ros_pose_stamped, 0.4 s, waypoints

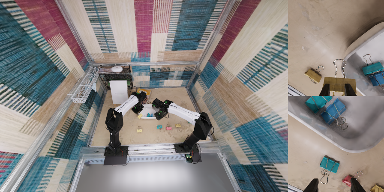R 244 -87 130, 10 8 -99, 55 -84 -1, 40. L 299 114 134, -4 7 -100, 69 -72 -8, 19. Camera -111 51 901, 63 -1 -78, -4 -100 -2
right_pose: {position: {x: 0.2439, y: -0.0869, z: 0.1301}, orientation: {x: -0.956, y: -0.286, z: -0.059, w: 0.025}}
right_gripper: {position: 0.0402}
left_pose: {position: {x: 0.2988, y: 0.1137, z: 0.1335}, orientation: {x: -0.926, y: -0.375, z: 0.003, w: 0.041}}
left_gripper: {position: 0.0190}

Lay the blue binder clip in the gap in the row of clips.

right_pose: {position: {x: 0.2942, y: -0.0787, z: 0.1501}, orientation: {x: -0.797, y: -0.602, z: 0.007, w: 0.049}}
right_gripper: {position: 0.0404}
left_pose: {position: {x: 0.2207, y: 0.1666, z: 0.1435}, orientation: {x: -0.997, y: -0.044, z: -0.019, w: 0.059}}
left_gripper: {position: 0.0076}
